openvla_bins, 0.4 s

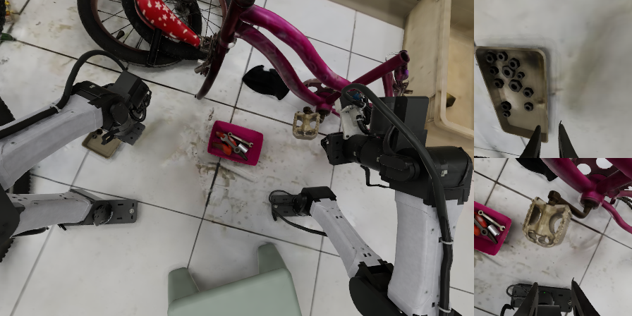R 233 -41 536, -13 -23 97, 98 -16 9, 31. L -335 -77 652, -34 10 94, 82 52 24, 16. Camera 721, 13 -22 -97

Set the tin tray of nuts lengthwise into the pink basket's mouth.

128 128 128 128 128 128 85 128 128 128 128 128 128 44
